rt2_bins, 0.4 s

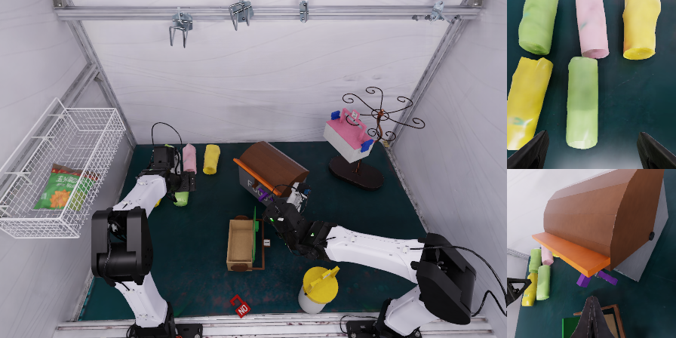R 327 -11 171, 86 19 -47, -17 -77 -62, 0. L 462 317 110, 58 0 -81, 4 -100 3, 85. Camera -133 63 875, 65 -1 -76, -2 -100 0

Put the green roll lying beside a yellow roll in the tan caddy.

0 128 128 128 128 128 128 255 128 131 126 127 130 129 17
